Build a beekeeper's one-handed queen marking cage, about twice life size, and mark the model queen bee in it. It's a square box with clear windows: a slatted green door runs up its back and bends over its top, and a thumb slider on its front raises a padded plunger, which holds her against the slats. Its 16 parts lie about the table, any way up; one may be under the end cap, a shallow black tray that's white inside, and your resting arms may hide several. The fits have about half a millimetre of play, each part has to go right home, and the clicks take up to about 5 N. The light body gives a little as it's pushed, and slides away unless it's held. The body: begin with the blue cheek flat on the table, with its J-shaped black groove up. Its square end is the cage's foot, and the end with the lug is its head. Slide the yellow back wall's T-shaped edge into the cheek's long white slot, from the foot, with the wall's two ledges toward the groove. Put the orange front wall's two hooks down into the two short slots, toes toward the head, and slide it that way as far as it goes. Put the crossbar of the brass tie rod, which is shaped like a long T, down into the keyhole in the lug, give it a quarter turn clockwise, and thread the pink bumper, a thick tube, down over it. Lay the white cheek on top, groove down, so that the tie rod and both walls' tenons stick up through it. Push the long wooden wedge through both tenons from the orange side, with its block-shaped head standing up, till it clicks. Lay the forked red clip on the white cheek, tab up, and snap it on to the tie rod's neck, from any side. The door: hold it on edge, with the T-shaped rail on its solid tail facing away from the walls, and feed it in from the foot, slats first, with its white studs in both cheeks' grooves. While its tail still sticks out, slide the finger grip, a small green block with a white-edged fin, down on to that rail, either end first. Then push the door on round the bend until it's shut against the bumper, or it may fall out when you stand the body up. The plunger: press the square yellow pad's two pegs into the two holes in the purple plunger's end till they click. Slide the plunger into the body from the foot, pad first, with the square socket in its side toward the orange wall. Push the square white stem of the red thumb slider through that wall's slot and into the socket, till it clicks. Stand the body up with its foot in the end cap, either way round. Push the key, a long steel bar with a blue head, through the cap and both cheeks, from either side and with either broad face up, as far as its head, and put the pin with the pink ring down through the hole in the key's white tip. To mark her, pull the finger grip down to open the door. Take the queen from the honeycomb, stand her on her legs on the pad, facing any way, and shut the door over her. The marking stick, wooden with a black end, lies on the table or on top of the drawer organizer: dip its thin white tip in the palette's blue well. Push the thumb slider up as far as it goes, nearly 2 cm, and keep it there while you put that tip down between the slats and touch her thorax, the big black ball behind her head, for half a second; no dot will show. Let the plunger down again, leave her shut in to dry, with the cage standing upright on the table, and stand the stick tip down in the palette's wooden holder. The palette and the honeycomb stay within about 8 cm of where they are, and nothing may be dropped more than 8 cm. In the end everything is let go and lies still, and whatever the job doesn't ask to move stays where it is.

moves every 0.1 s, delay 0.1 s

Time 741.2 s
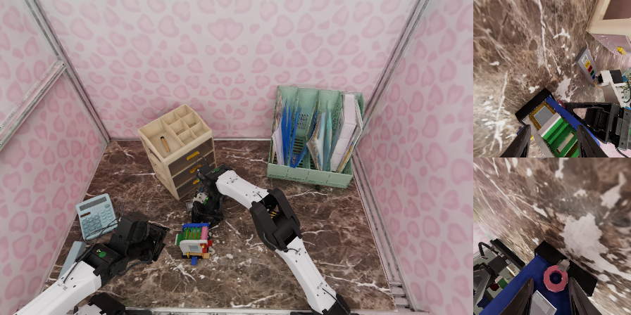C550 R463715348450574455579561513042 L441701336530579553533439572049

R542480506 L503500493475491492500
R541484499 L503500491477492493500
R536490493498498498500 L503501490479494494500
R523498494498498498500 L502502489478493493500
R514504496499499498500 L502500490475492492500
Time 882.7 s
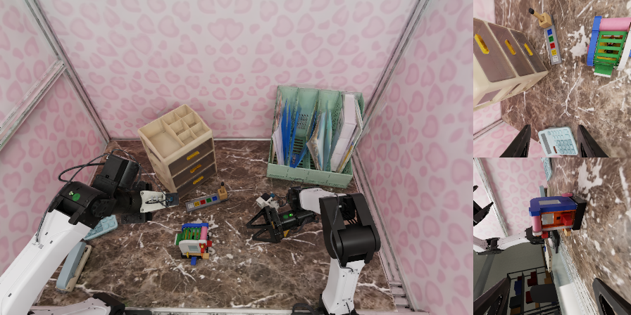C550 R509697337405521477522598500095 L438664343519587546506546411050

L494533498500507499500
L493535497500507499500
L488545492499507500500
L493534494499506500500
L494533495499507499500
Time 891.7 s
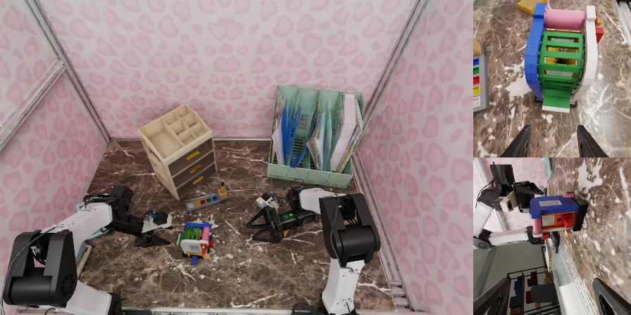C550 R509697337405521477522598500095 L443705337576565500500500400050

L501497497
L501497499
L501497500
L500498501
hold
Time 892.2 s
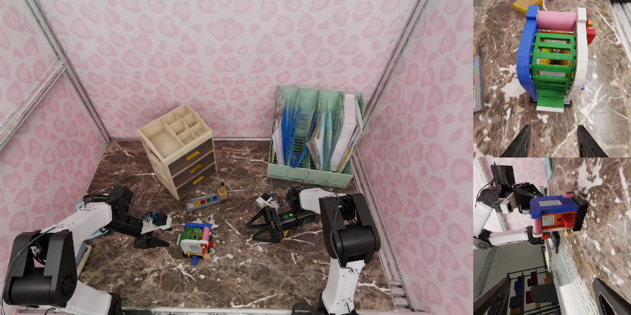C550 R509697337405521477522598500095 L443704336576565498498499400050

hold
hold
hold
hold
hold
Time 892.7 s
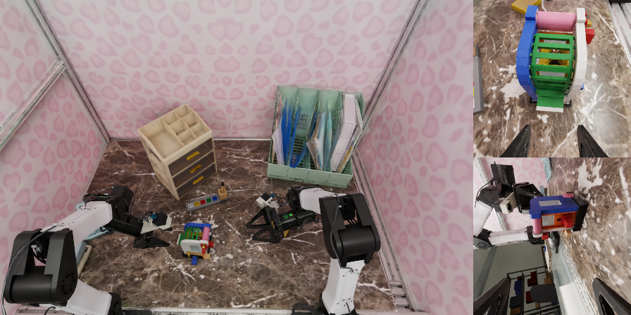C550 R509697337405521477522598500095 L443704336576564497497499400050

hold
L506504501500502499500
L510509502501504499500
L514513504501505500500
L514513505503505500500
L511510506503504500500
L509509505503502500500
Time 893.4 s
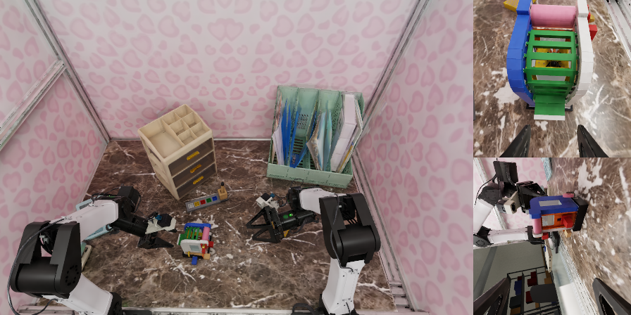C550 R509697337405521477522598500095 L446708336576564493492498400050

L509508503
L510507502
L510508500
L509510498
L509511497
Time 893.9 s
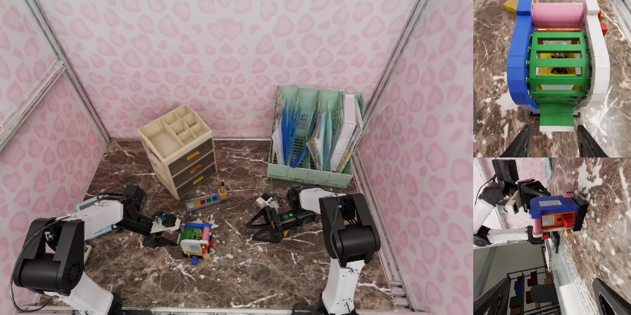C550 R509697337405521477522598500095 L449710337576564493491501400050

L507509497
L505506498
L503505498
L503504497
L503504497
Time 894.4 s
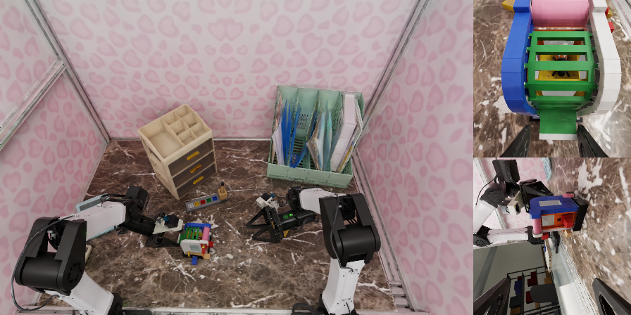C550 R509697337405521477522598500095 L450711338576564494491501400050

L503504496
L502504497
L501502498
hold
L500500500500500500472
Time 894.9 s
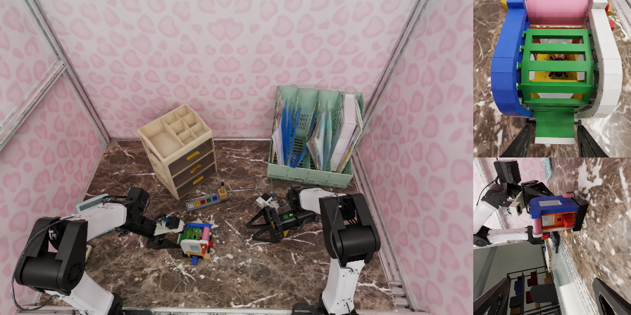C550 R509697337405521477522598500095 L451712337576564493491500400050

L500500500500500500472
L500500500500500500485
L500500500500500500488
L500500500500500500488
L500500500500500500488
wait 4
L500494500
L500489500
L500487500
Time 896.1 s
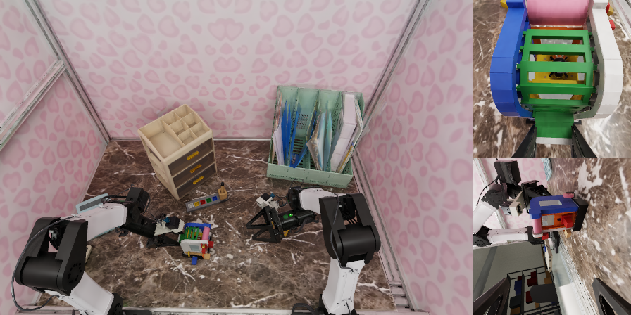C550 R509697337405521477522598500095 L451712337576564493491500400035

L500486501
L500485502
L500485503
L500486503
L500488503
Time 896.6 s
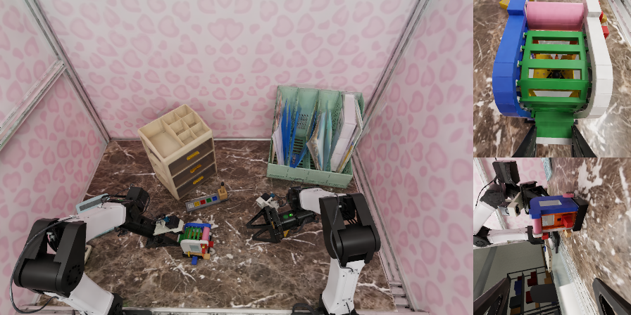C550 R509697337405521477522598500095 L451710336576564492491499400035

L500489503
L500490503
L500489503
L500490503
L500491502
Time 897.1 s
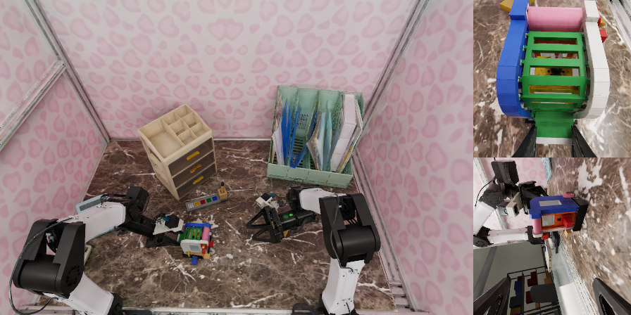C550 R509697337405521477522598500095 L451709336576564493491499400035

L500495502
L500498501
hold
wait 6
L500500501501500500507
L499500502
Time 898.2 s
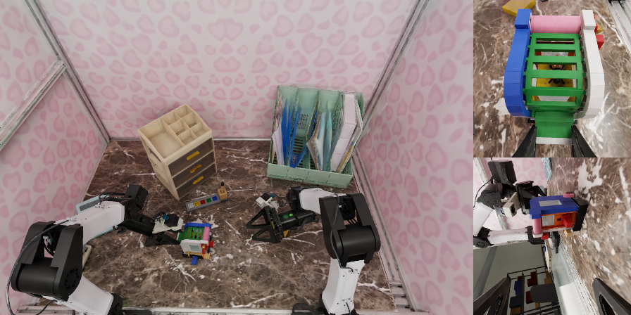C550 R509697337405521477522598500095 L451708336576564493491499400035

L499500502501500500514
hold
L500501500500500500495
L500504497499500500486
L500504497498500500492
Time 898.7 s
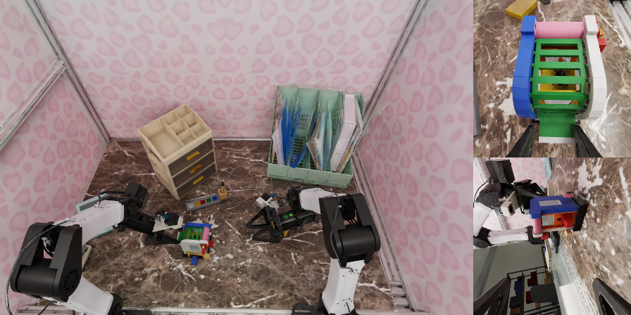C550 R509697337405521477522598500095 L451707337576564494491501400039

L500504499
L500504499
L500504499
L500504499
L500504499
L500503499
L500503499
L500502499
